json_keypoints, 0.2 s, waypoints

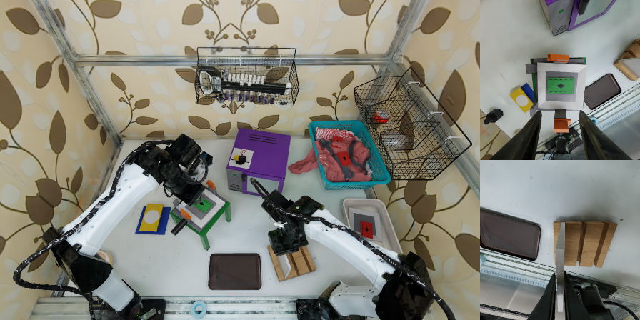R 155 -163 118, -2 8 -100, 27 -96 -8, 9. L 278 112 245, 21 -15 -97, -60 -80 -1, 52. Camera -123 -40 907, 63 1 -78, 0 -100 -1
{"right": {"points": [157.0, -172.6, 237.5, 150.7, -148.8, 119.2, 158.5, -176.8, 116.7]}, "left": {"points": [252.7, 129.8, 361.3, 256.8, 83.3, 245.1, 299.5, 140.7, 245.6]}}

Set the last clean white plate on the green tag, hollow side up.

{"right": {"points": [154.6, -174.8, 234.3, 150.0, -156.2, 115.4, 155.3, -175.4, 113.9]}, "left": {"points": [240.5, 138.4, 387.5, 248.7, 95.0, 272.0, 284.8, 142.7, 272.2]}}
